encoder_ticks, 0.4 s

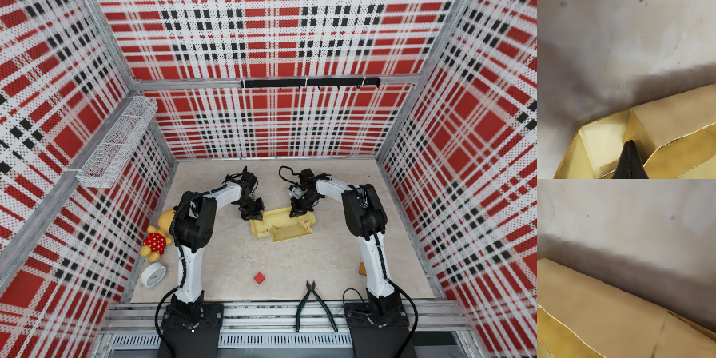R joints 22 133 97 -49 -32 7, 388 -56 15, -12 52 -85, 23 -81 -53, 0. L joints -23 121 85 -45 24 -35, 365 84 34, -3 -43 -90, 20 -89 41, 0. Camera -123 35 884, 64 1 -77, 0 -100 -2
2295,3561,3153,1489,1685,2133,0,1791,3425,3010,1537,2320,1651,0

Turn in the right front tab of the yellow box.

2300,3568,3149,1483,1714,2137,0,1784,3421,3005,1554,2311,1638,0
